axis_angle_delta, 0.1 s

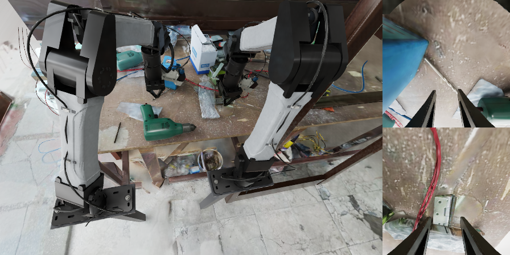R 317 -253 24, -2 0 -100, -100 -3 2, 53. L 382 20 28, 2 0 -100, -100 -2 -2, 41. Camera -95 15 525, 50 -18 -85, -19 -98 9

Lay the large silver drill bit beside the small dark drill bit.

right position: 0.1 -0.2 -0.8; rotation: -0.01 0.00 1.00 0.6; gripper: 5.4
left position: -1.1 0.5 -1.7; rotation: 0.45 0.86 -0.24 2.1; gripper: 4.2
